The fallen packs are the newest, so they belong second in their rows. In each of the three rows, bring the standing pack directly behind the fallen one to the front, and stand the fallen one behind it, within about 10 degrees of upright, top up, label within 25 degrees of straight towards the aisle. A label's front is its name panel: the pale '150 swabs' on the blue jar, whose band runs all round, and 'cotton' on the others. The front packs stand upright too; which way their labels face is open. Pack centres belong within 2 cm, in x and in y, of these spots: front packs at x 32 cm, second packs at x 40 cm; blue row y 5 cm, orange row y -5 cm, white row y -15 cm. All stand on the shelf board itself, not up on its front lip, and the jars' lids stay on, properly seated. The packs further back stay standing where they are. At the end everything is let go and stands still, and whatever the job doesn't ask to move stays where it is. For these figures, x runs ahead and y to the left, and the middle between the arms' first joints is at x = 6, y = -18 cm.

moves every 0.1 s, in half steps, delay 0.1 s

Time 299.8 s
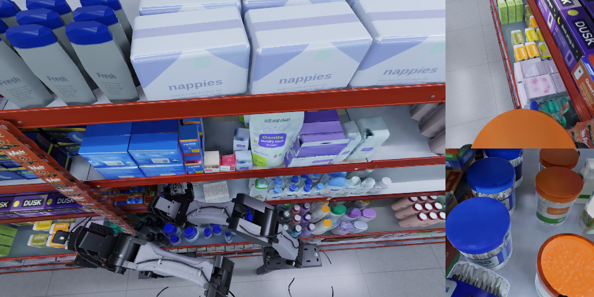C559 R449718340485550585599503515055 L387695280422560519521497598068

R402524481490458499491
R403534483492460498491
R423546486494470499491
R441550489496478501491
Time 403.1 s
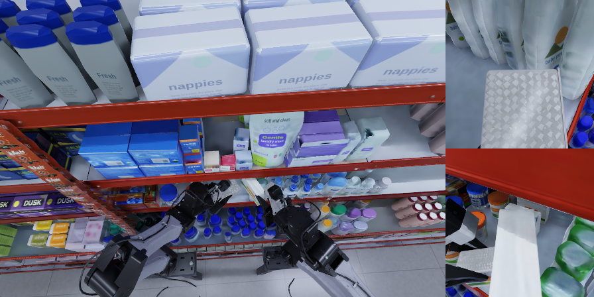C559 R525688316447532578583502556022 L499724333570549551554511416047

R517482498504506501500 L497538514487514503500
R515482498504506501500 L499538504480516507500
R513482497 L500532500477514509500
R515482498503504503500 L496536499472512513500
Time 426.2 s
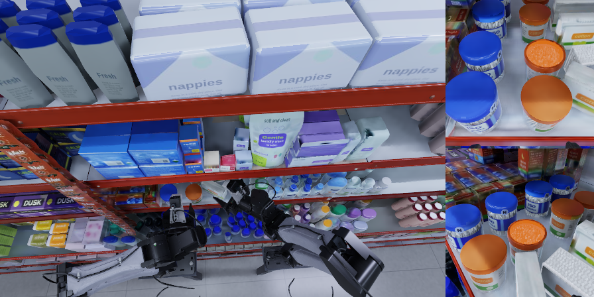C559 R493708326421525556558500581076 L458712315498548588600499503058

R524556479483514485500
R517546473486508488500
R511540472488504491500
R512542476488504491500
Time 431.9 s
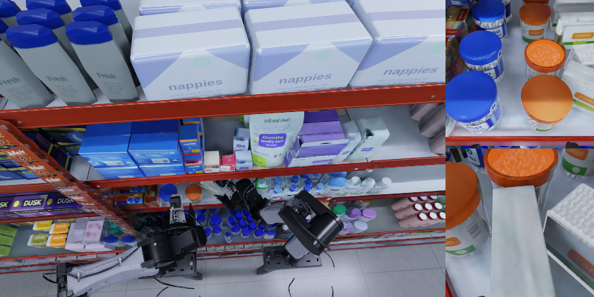C559 R489732335428553545555503583040 L458712315498548588600500503058

R493492502504498501493
R495494503502498500493
R496494501502500500493
R496496501501500502493
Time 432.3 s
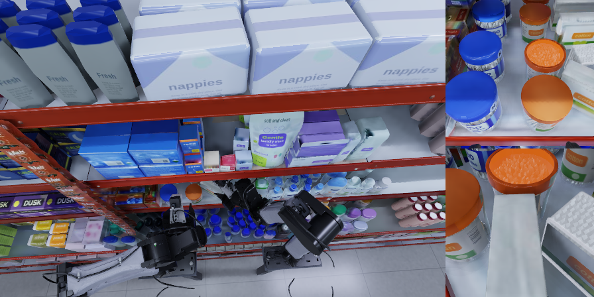C559 R489731335428552545554503584030 L458712315498548588600500503058

R498498500500500500493
R498498500500500500493
R498498501500500500493
R498498501500500500493
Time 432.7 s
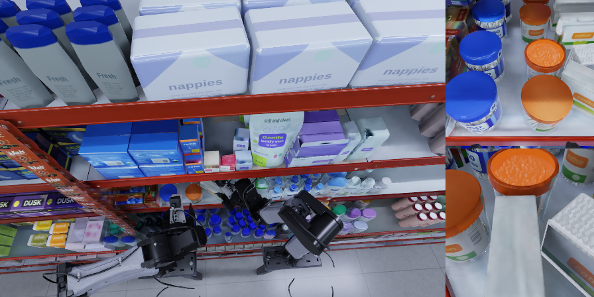C559 R489731335428552545554503584024 L458712315498548588600500503058

R498498501500500500493
R498498501500500500495
R498498501500500500495
R502494499500500500506
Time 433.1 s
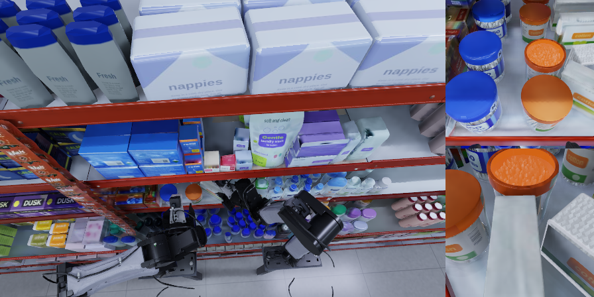C559 R489731335428552545554503584022 L458712315498548588600500503058

R509492496500498502500
R514494493
R518494492
R523496489
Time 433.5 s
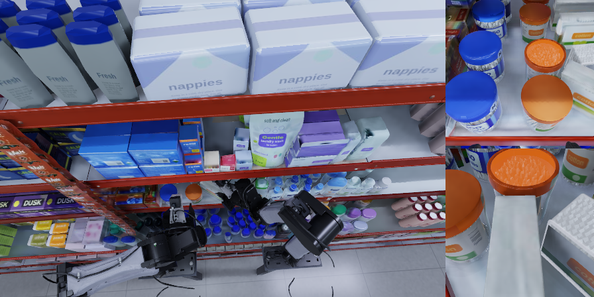C559 R489731335427552545554502584022 L458712315498548588600500503058

R528502489500500502500
R526508486
R519506484
R513498489
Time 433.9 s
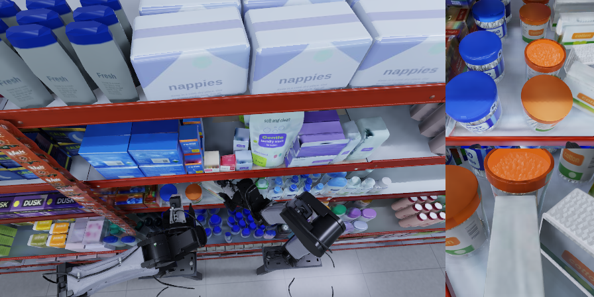C559 R490731335428552545554502584022 L458712315498548588600500503058

R513498489
R513498489500498502540
R513498489500498502540
R513500489500498502524
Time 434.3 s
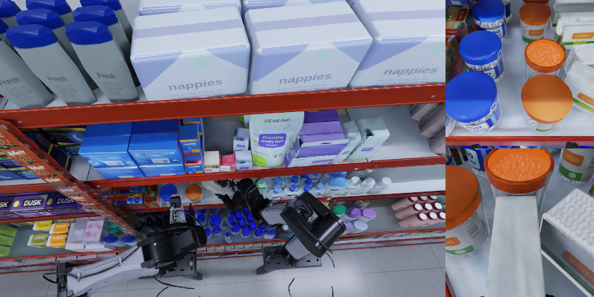C559 R490731335428552546554502584061 L458712315498548588600500503058

R513502489
R513502489
R513502489
R513502489
R513502489
R516486487500498506500
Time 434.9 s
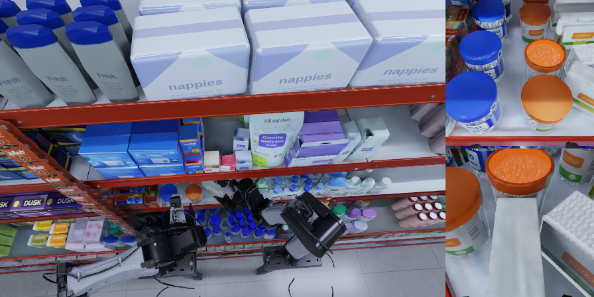C559 R491731335428552545554502584063 L458712315498548588600500503058

R514470487503498511500
R509454488506498516500
R507452489506498518500
R509452490506500518500
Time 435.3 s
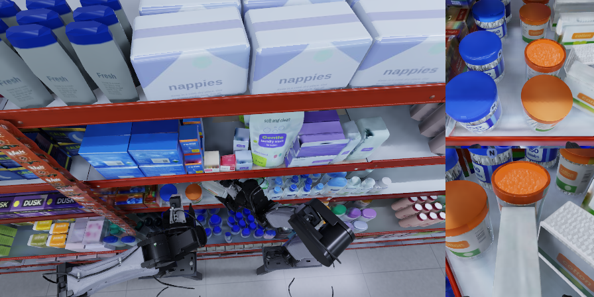C559 R492725333424545547553501585063 L458712315498548588600500503058

R510448492508502518500
R507462496505502514500
R505480497499502510500
R513500489493518502500
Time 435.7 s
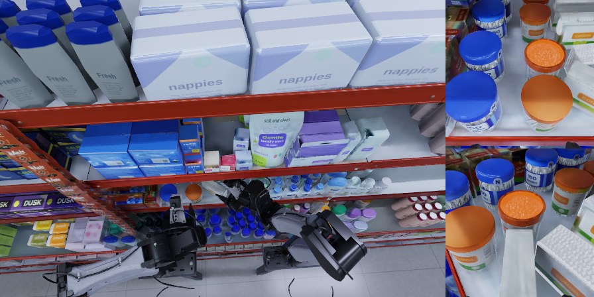C559 R493719333422538549553500585063 L458712315498548588600500503058

R524506479490534498500
R529502468491540496500
R531508467489544493500
R537518470487544493500
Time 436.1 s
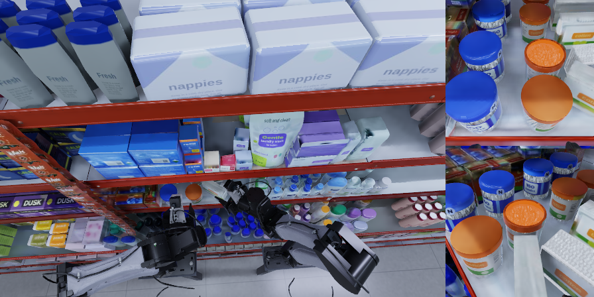C559 R493713327425534557560499580063 L458712315498548588600500503058

R538526473486544490500
R536530487488538491500
R531526491490530491500
R526524494492522492500
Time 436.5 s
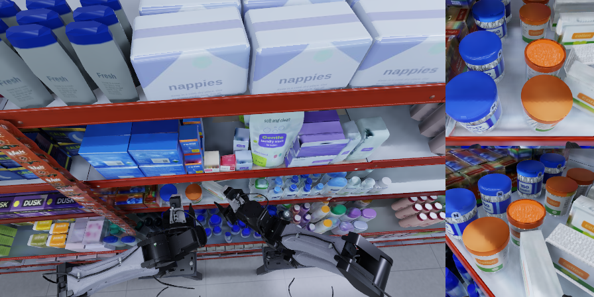C559 R494712322432535564569500573063 L458712315498548588600500503058

R518518488493514494500
R511514488495512497500
R509514490493510496500
R509512490495510497500
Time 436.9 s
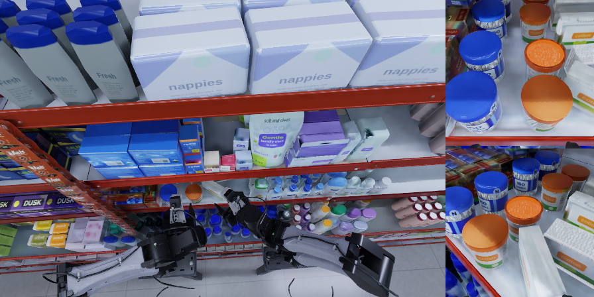C559 R493712320433536565570500572063 L458712315498548588600500503058

R509508490494510499500
R506504491496508499500
R509506496496508499500
R510508501497510497500
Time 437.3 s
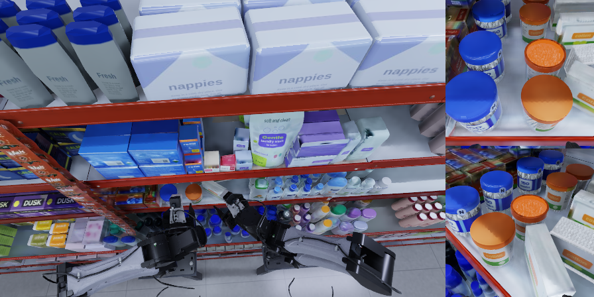C559 R493712318432535565569501572063 L458712315498548588600500503058

R510510502495510497500
R510510502495508497500
R510510502495508497500
R510508502496508499500
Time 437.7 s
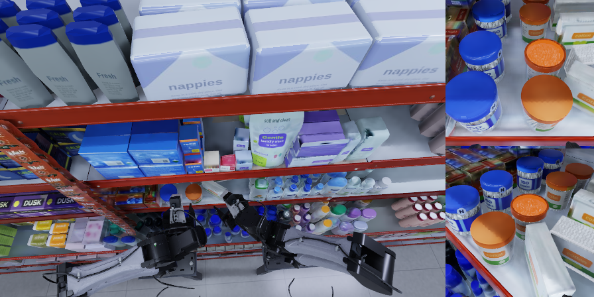C559 R493712318433536565570501572063 L458712315498548588600500503058

R509506504496508499500
R509506504496508499500
R509506504496508499500
R509506504496508499500
R509506504496508499500
R507506504496508499500
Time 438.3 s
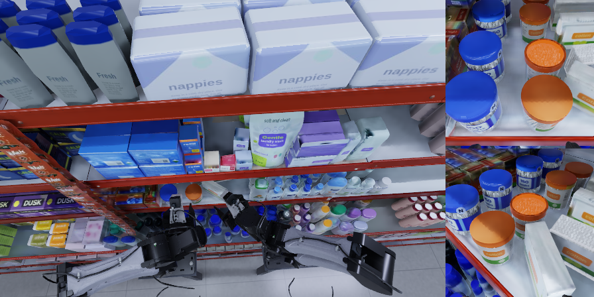C559 R493712318433536565570501571063 L458712315498548588600500503058

R506504501499506498500
hold
hold
hold
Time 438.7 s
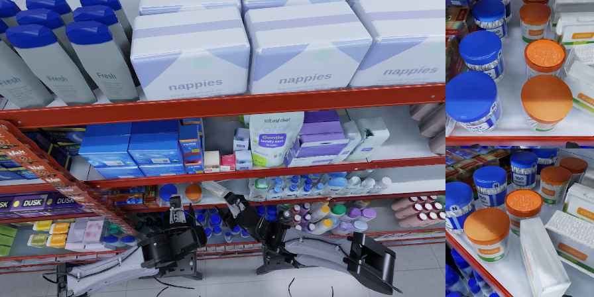C559 R494713318435537567572501569063 L458712315498548588600500503058

hold
hold
hold
R498496501
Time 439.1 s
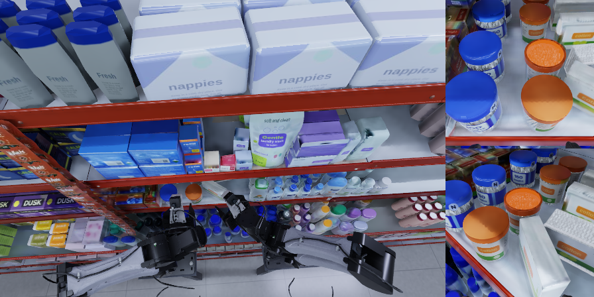C559 R494713318436538567572501569063 L458712315498548588600500503058

R498496501
R498496501
R498496501
R498496501
R498496501
R498496501
R498496501
R498496501
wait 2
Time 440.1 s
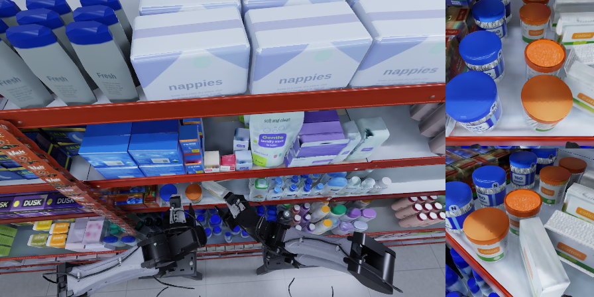C559 R494713318436537567572501569063 L458712315498548588600500503058

done
